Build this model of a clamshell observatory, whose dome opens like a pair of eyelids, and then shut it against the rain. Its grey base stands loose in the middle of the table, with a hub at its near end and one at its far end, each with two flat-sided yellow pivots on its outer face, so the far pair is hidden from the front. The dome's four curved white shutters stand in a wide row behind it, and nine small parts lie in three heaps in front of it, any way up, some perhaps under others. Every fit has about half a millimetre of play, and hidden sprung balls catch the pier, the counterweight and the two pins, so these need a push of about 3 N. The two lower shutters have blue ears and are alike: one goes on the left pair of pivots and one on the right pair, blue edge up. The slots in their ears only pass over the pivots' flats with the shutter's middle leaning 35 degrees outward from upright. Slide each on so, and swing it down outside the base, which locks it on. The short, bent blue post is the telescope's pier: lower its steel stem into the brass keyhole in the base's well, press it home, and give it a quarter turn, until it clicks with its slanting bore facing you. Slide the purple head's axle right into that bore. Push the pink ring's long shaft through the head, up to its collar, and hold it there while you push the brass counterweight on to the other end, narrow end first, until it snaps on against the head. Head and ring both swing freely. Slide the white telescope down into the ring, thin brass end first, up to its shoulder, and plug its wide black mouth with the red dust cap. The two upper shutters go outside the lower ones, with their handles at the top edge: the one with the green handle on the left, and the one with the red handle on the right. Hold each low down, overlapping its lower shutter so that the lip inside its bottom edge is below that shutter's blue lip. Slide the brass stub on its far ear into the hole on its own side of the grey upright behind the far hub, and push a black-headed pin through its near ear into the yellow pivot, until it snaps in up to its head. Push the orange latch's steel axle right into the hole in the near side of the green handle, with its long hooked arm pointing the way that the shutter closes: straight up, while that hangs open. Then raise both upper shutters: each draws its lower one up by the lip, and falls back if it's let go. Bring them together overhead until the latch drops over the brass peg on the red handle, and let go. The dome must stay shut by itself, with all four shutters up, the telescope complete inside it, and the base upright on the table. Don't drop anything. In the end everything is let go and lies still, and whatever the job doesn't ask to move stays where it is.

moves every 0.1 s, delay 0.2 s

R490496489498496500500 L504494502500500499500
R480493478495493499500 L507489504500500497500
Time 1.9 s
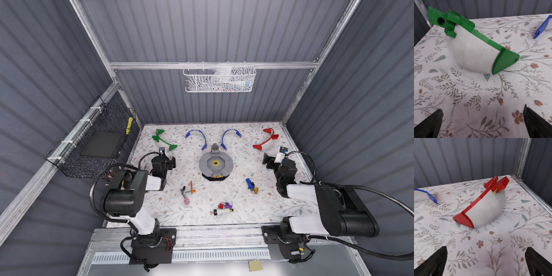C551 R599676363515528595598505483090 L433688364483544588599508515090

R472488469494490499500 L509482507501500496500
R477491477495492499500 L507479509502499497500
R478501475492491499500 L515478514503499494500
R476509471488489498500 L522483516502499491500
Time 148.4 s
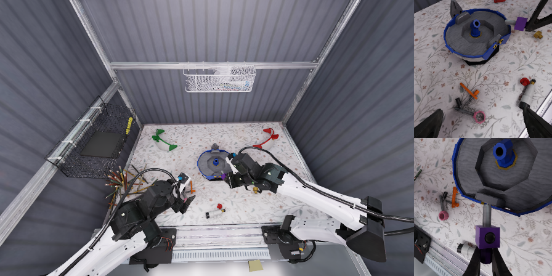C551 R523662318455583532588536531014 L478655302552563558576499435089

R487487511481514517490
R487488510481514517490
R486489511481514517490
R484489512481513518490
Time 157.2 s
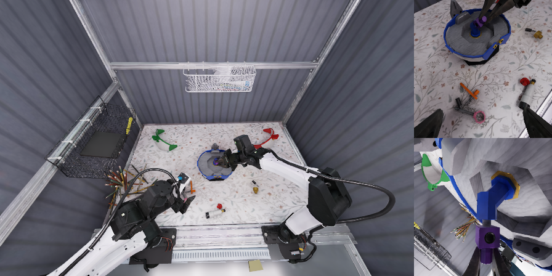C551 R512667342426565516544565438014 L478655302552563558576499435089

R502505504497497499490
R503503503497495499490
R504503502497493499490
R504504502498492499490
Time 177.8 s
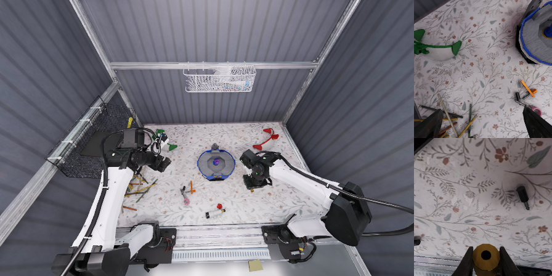C551 R556681315500600502598499521029 L446640336522581554587508452090

R464482499502474502490 L502490496503503499500
R464483499502474502490 L501490497502502499500
R463485498502474502490 L501490496
R461487498501473502490 L500490496
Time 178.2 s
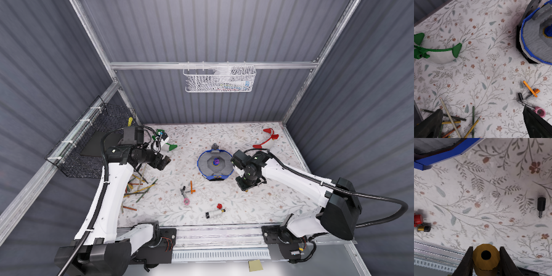C551 R546678313500600502590499544029 L446640337523581554586509449090

R460489497501473501490 L500491497
R458491497501473502490 L500491496
R458493496502473502490 L500491496
R457496496502473502490 L500491497
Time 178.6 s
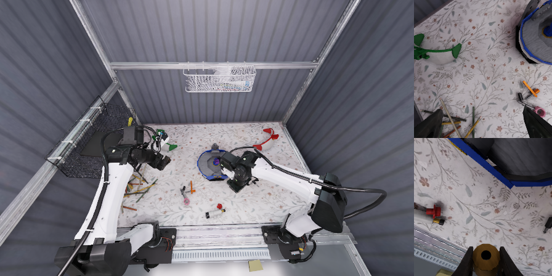C551 R535676312500600501575499566029 L446640337524581554585509449090

R456498496502473502490 L500491497
R454502497502473503490 L500491496
R453504497502473503490 L500491496
R452507497502473503490 L500491496
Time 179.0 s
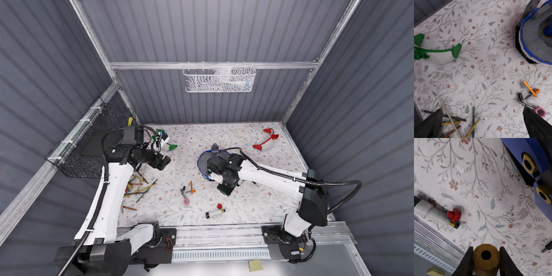C551 R523677309500600501556499583029 L446640337524581554585509449090

R450509497502473503490 L500491497
R461505499502480504490 L500491497
R462508499502481504490 L500492496
R461510499502481504490 L501493496
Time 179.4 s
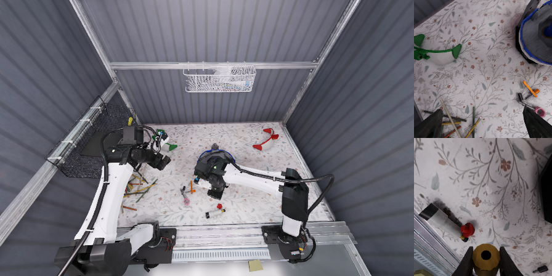C551 R511682306501600500533500594029 L446640337524581554585509449090

R463509499502483504490 L500494496
R468514498502485504490 L500494496
R473513499502488504490 L500494496
R474512501502490504490 L500494496
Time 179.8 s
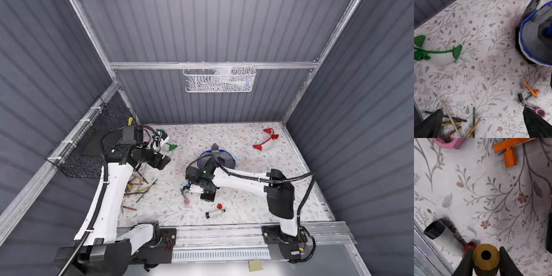C551 R502687305500600500517500599029 L446640337524580554585509449090

R476509501502492504490 L500494496
R479508501502494505490 L500494496
R483505502502495505490 L501496496
R485505502502496504490 L501497497
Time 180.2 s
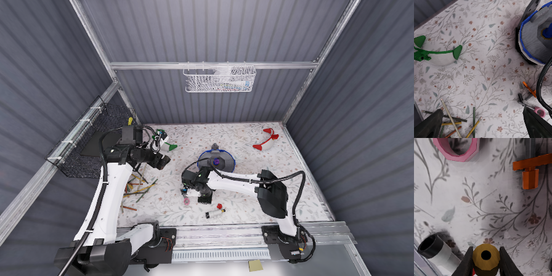C551 R498693304501600499509500600029 L446639337524580555585509449090

R488508501501497503490 L501499498
R491510500501497502490 L500499498
R492511499501497501490
R493511499500497501490
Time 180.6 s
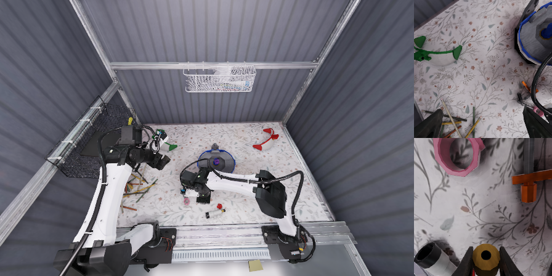C551 R496694305498600500508500600029 L446638336525580555585509448090

R492509499
R493506499
R494504498
R495502498
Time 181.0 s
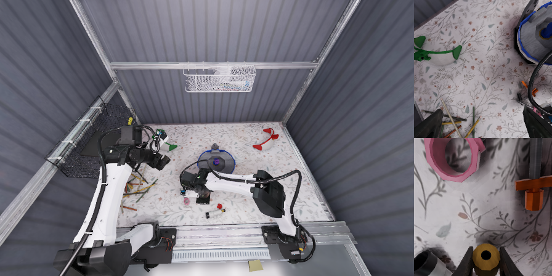C551 R496697305498600500507500600029 L446638336525580555585509448090

R495502498
R495502498
R495502498
R495502498
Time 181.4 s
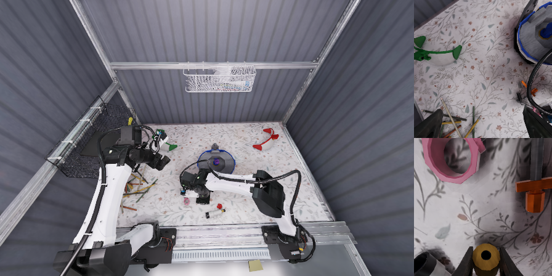C551 R496697305498600501506500600029 L446638336525580555585509448090

R495501498
R495501498
R495501498
R495501499
R495501499
R495501499
R495499499
R495499499
R496499500
R496499500
R496499500
R496499500
R496499500
R496499500
R496499500
R496498500
R496498500
R496497500
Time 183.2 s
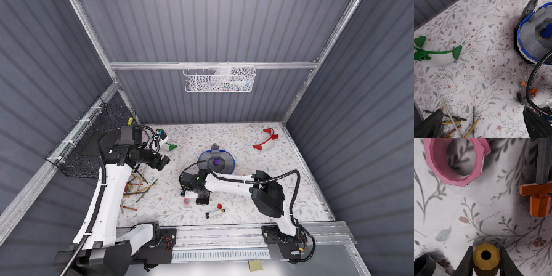C551 R495698305498600500505500600029 L446638336525580555585509448090

R496497500
R496497500501500501514
R496497500501500501512
R496497501501500501509
R497498502
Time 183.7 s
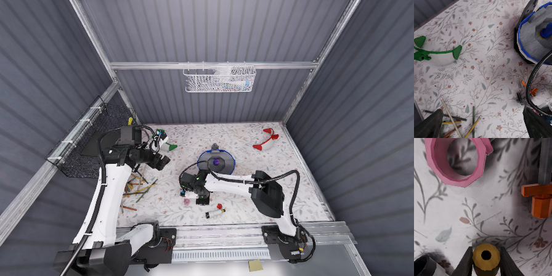C551 R495698304498600500505500600035 L446638336525580555585509448090

R498498503
R498498502
R498498502
R498498502
R498498502
R498498502
R498487502
R499477502
R499472501501503501500
R501471499502505501500
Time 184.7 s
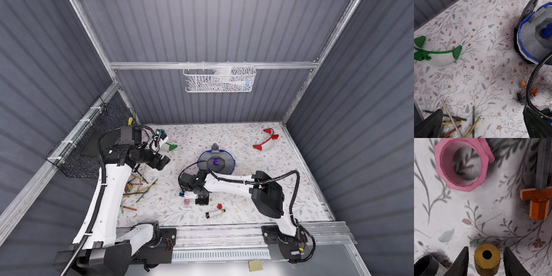C551 R494698304497600501505499600040 L446638336525580555585509448090

R499476497505510502500
R495478496508515504500
R489479496510520507500
R486480498512523509500
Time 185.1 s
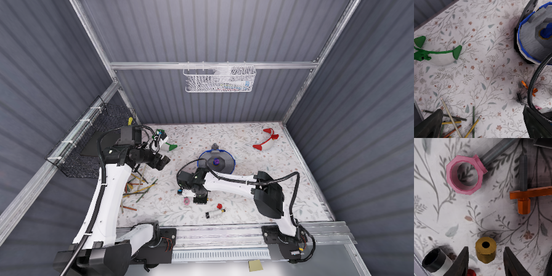C551 R492693304496600503509497600040 L446638336525580555585509448090

R485482500512525512506
R485485502512527513506
R486486502511527514500
R485487503511527515500
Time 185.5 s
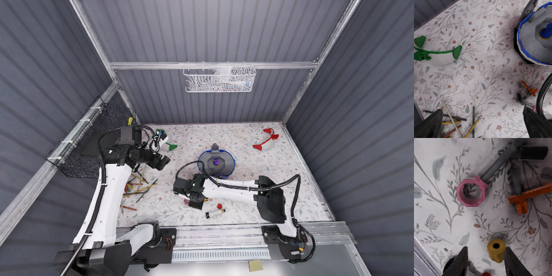C551 R488690301492599513527490596043 L446638336525580555585509448090

R485487503510527516500
R484486503510527518500
R483484504509527519500
R483483504509527520500
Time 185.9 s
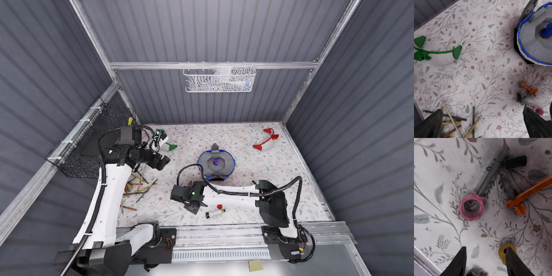C551 R484690299486596524548486586045 L446638336525580555585509448090

R487483506507521516500
R489483506506519516500
R490483506506518516500
R491484505506518516500
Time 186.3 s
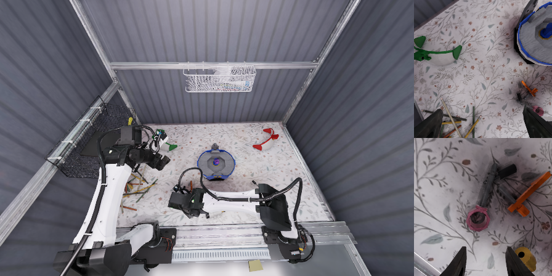C551 R479690298480593533566488574045 L446638336525580555585509448090

R490484504506517516500
R489483504505517516500
R489482505505517517500
R491482506505514514500
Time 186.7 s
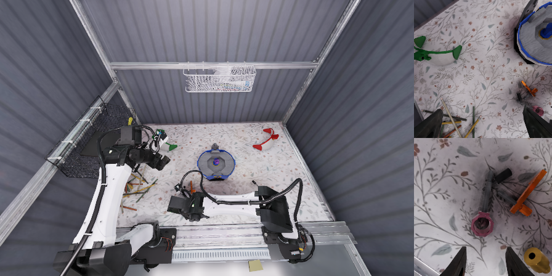C551 R477690297477589538577493564045 L446638336525580555585509448090

R495484506504510511500
R497484507504507509500
R499485507504505507500
R500485507504504506500
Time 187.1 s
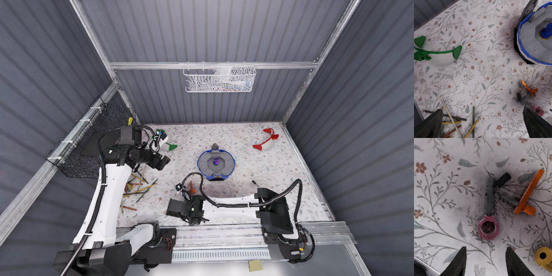C551 R475690297473587542583499556045 L446638336525580555585509448090

R500485506504503505500
R500485506503503505500
R501485506503503505500
R500485506503503505500
R500485506503503505500
R500485506503503505500
R501485506503503505500
R501485506503503505500
R500486505503502505500
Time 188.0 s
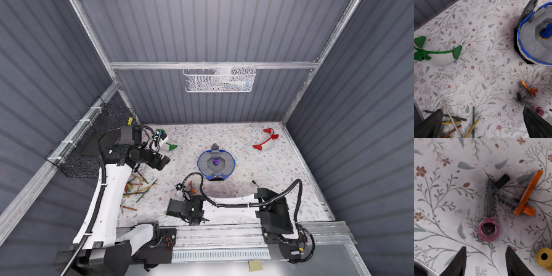C551 R474689297473586543584500554045 L446638336525580555585509448090

R500489505503502504500
R501491505503502503500
R501491504503502503500
R501491504502502503500
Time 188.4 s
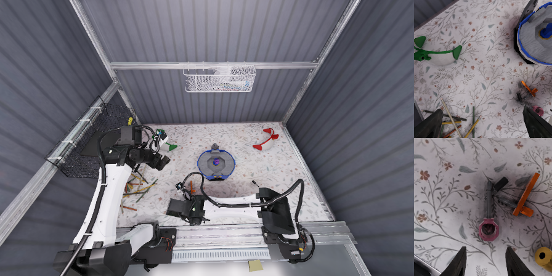C551 R474688297472586543584501554045 L446638336525580555585509448090

R501491504502502503500
R501491504502502503500
R501491504502502503500
R501491504502502503500
R501491504502502503500
R500492504502501503500
R500494503
R500497502
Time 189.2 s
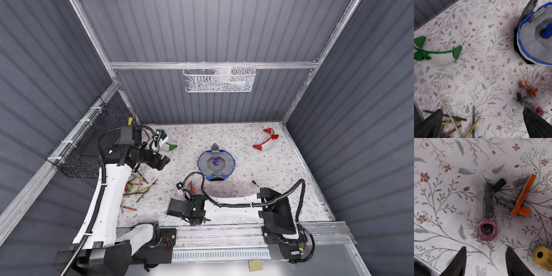C551 R475687298471585544585501553045 L446638336525580555585509448090

hold
hold
hold
R499508503501501499500
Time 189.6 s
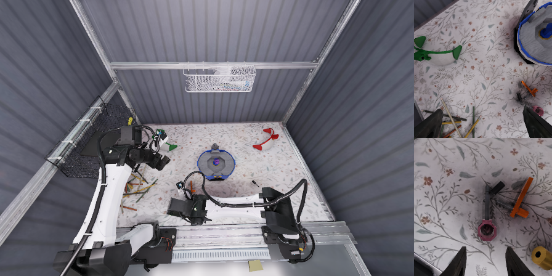C551 R474686298470584545585502552045 L446638336525580555585509448090

R497515505
R496522507502501498500
R497528507502501497500
R498530505501501495500
R500532505500500495500
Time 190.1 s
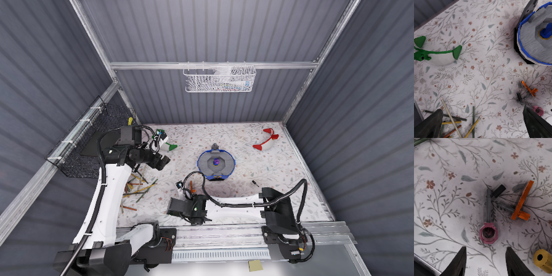C551 R473686299468583547585503552045 L446638336525580555585509448090

R500529505500500495500
R500524505500500496500
R500524505500500496500
R501525506500500496500
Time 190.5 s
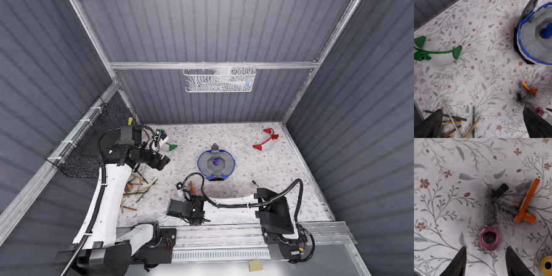C551 R472690299469583547586502552045 L446638336525580555585509448090

R501525506500500496500
R502526506500500495500
R502527506500500495500
R502526506500500495500
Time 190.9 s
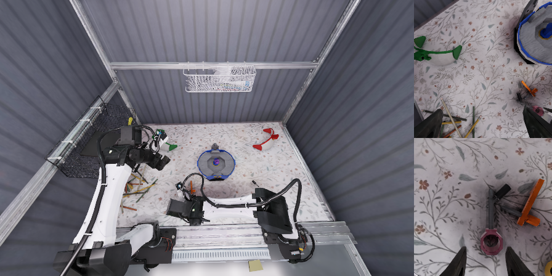C551 R472691300469582548586503551045 L446638336525580555585509448090

R503523505500500495500
R503521505500500495500
R504520504500500495500
R504520504500500495500
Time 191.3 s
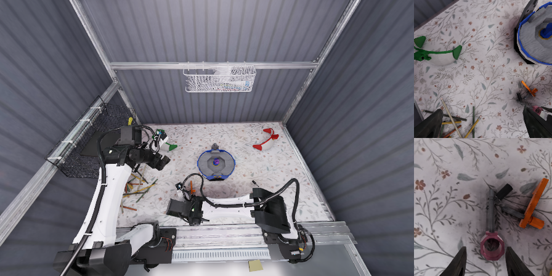C551 R471693300469582548586503551045 L446638336525580555585509448090

R504520504500499495500
R504520504500500495500
R504520504500500495500
R504520504500500495500
R504520504500500495500
R504520504500500495500
R504520504499500495500
R504520503499500495500
R504517503499499495500
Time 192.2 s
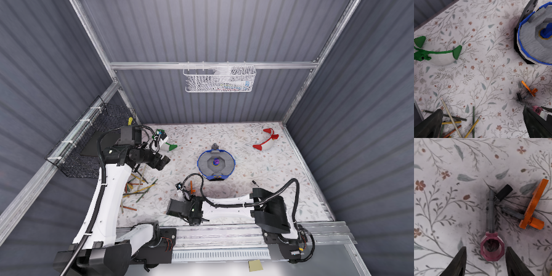C551 R471693301469582548586503551045 L446638336525580555585509448090

R502512502500499496500
R502511501500499497500
R502511501500499497500
R502511501499499497500
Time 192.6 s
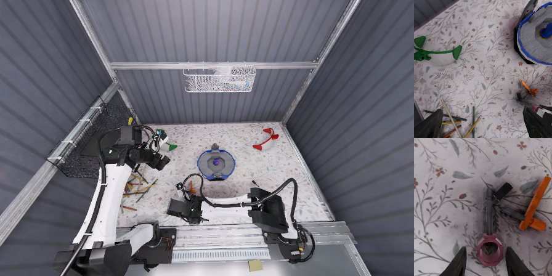C551 R472695301470583548586501551045 L446638336525580555585509448090

R502511501499500497500
R502511501499500497500
R502511501499500497500
R502511501499500497500
R502511501499500497500
R502510501
R501505501
hold
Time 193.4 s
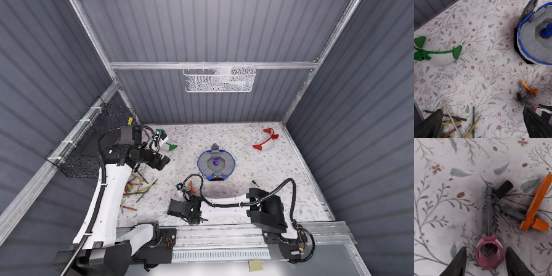C551 R472697301472583548586500551045 L446638336525580555585509448090

hold
hold
R499499499500499500473
R499499499500499500473
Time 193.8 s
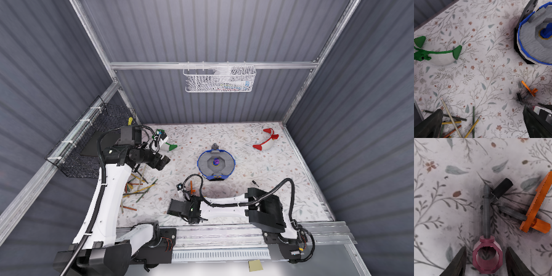C551 R472698302473583548586499551045 L446638336525580555585509448090

R499499499500499500485
R499499499500499500488
R499499499500499500488
R499499499500500500488
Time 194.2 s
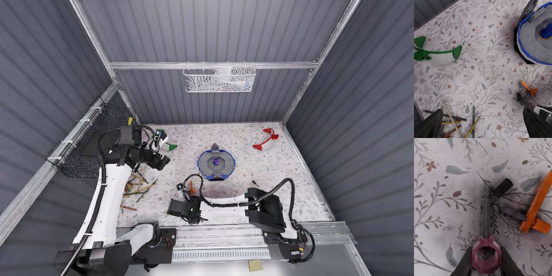C551 R472698302473583548586499551031 L446638336525580555585509448090

hold
hold
hold
hold
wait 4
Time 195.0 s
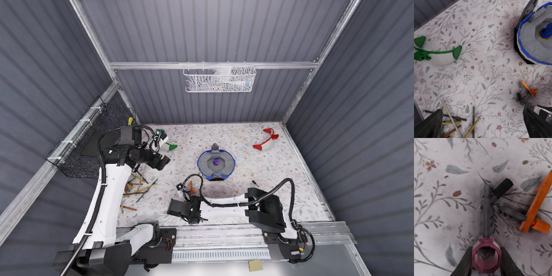C551 R473698302473584548586498551031 L446638336525580555585509448090

hold
hold
R500488500 L510503501497496494460
R500478500 L519506502494493488460
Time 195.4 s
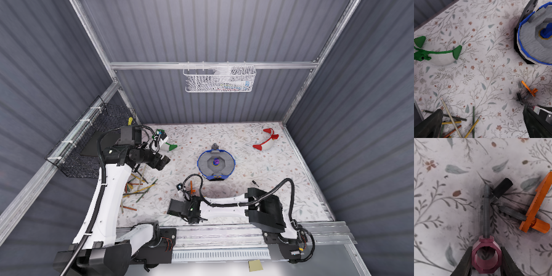C551 R473698302473584548586498551031 L446638336525580555585509448090

R505468500500498500490 L527509502491490483460
R510461500500496501490 L531511503489489480477
R522456498500492500490 L530513503488488480486
R529450497500489500490 L528514503487488481500
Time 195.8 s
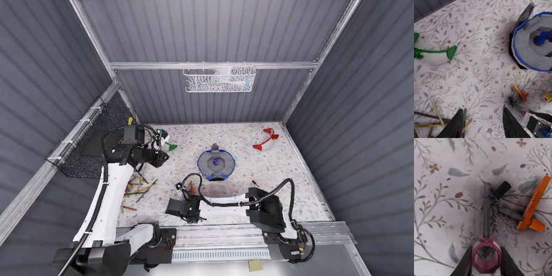C551 R473695302475584548586497552031 L451638336529580553588499453037

R532459497500489499490 L523513502489490484500
R536467499501486497490 L522512501489490485500
R539475498501484495490 L522512501488490485500
R542477498501483494490 L523512501488491486500
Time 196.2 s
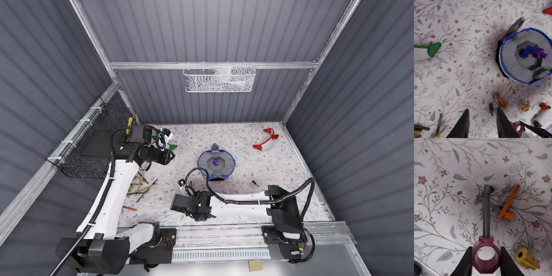C551 R479682301470583546581497558031 L458640338537579549591481463029

R541473500501482496490 L523514501487491486500
R541471501501481497490 L523513500487491486500
R540474501501481497490 L522513500487492487500
R541477503502480496490 L523513500486492487500
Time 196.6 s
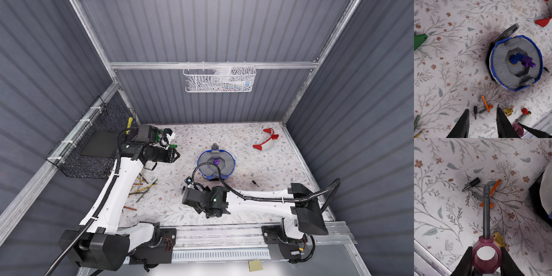C551 R489676302469585543574493567031 L463641338542578546590468472029

R541479503503479496490 L524514500486491487500
R540483503503479495490 L523513500486492488500
R539483505504479496490 L523513499485491488500
R539484507505478496490 L523513500484491488500
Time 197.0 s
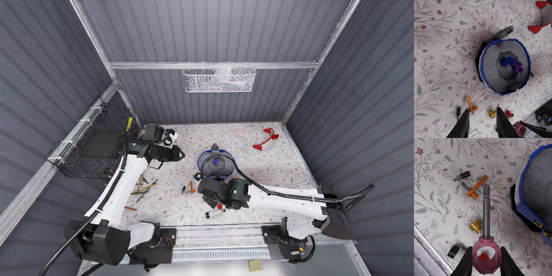C551 R502667306464584540561488579031 L469644339548577541587453485029

R537487506505479496490 L522512499485492489500
R536489509506478496490 L523511499485492489500
R535491512508477496490 L523510499484491489500
R530494511507479497490 L522509499485492490500
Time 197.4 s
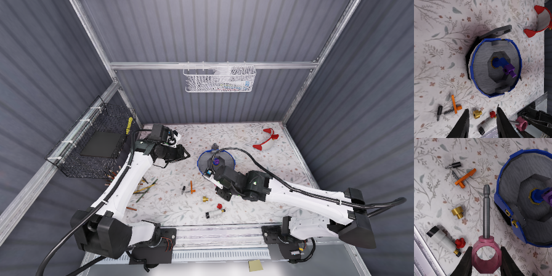C551 R514661311461584539548482586031 L475646340553577535582443499029

R528496514509479497490 L523510500484492490500
R526497517511477497490 L524509500483491490500
R521499514509480498490 L522506500486492491500
R517499519512479499490 L523505500485492490500
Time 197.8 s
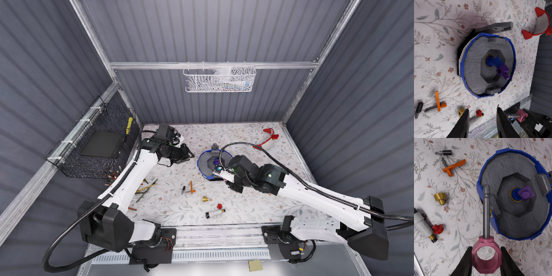C551 R525658318460583539533474590031 L481649340558576529577437513029

R513498523515477500490 L525504501483491490500
R508499518513480501490 L521503501486493491500
R507499523515480501490 L524505501484492491500
R504499526517478501490 L525505500482491491500
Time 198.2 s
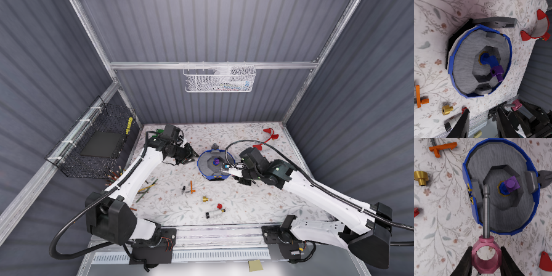C551 R534659327459582540519464591031 L487651341562575524569434529029

R505503533519477500490 L530506500479490491500
R505507537521476498490 L531508500477489491500
R498510535520476498490 L529508500478490492500
R494509530519477498490 L526508499481491493500
